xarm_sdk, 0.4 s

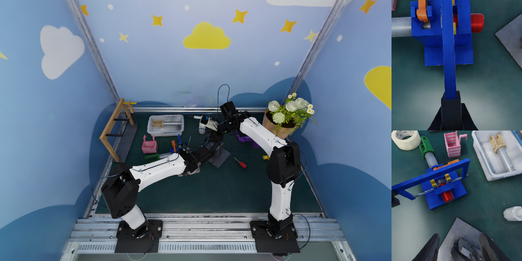R 401 -8 193, 13 69 -72, 98 -19 1, 47. L 255 99 114, 44 14 -89, 25 -97 -3, 16. Camera -142 54 870, 65 0 -76, 0 -100 0
right.set_servo_cartesian([400.6, -7.9, 192.5, 179.5, -44.4, 79.6])
right.set_gripper_position(424)
left.set_servo_cartesian([254.5, 99.1, 113.9, -178.3, -27.6, 13.5])
left.set_gripper_position(146)

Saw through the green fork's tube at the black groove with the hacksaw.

right.set_servo_cartesian([400.5, -7.9, 192.4, 179.7, -44.3, 79.5])
right.set_gripper_position(422)
left.set_servo_cartesian([269.3, 104.0, 116.6, -180.5, -27.8, 14.7])
left.set_gripper_position(0)
